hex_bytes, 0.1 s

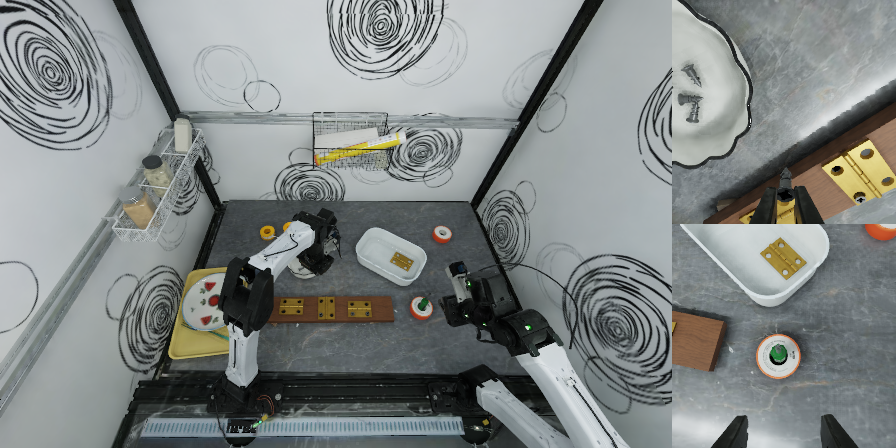R 322 705 322, -13 80 59, 97 0 23, 45. L -47 793 461, 2 100 2, 79 0 -61, 12. Camera 900, 2 77 64, 100 -2 0

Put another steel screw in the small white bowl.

8008008008008008007F386276C80E800800800E24
